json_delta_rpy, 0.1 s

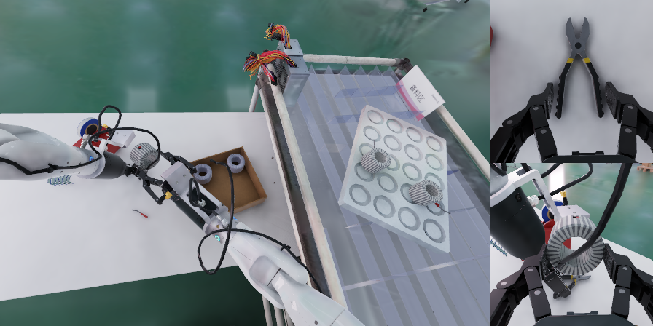R 433 141 193, 71 68 -16, 70 -72 5, 62. L 494 229 13, 37 -13 -92, -33 -94 0, 58. Camera 147 -4 717, 46 -18 -87, -9 -98 15

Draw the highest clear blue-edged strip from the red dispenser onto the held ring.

{"right": {"position": {"x": 1.5, "y": -1.6, "z": 0.5}, "rotation": {"roll": 0.1, "pitch": -0.2, "yaw": -0.2}, "grip": 0.45}, "left": {"position": {"x": 0.8, "y": 1.4, "z": 16.5}, "grip": 0.63}}
